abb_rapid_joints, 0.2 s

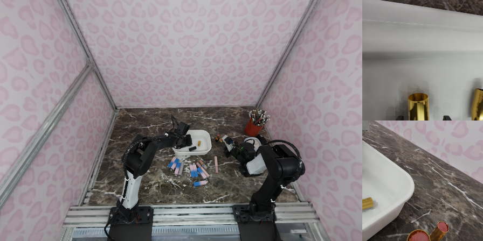R joints 4 103 18 69 -28 -25, 373 -199 81, 81 53 -25, 59 -76 29, 16. L joints -36 119 77 -15 7 -41, 399 4 25, 36 -40 -84, 0 -90 43, 33. Camera -113 63 883, 63 -1 -77, -2 -100 1
T_ROB_R: MoveAbsJ [3.9,103.0,18.3,68.9,-27.8,-25.4], vmax, fine, tool0;
T_ROB_R: g_MoveTo 16.4;
T_ROB_L: MoveAbsJ [-35.5,118.9,76.7,-15.4,6.5,-41.0], vmax, fine, tool0;
T_ROB_L: g_MoveTo 32.8;

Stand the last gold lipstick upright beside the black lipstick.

T_ROB_R: MoveAbsJ [3.4,110.4,17.0,77.7,-26.9,-18.8], vmax, fine, tool0;
T_ROB_R: g_MoveTo 0.0;
T_ROB_L: MoveAbsJ [-35.6,114.5,77.6,-20.4,6.5,-41.0], vmax, fine, tool0;
T_ROB_L: g_MoveTo 38.9;
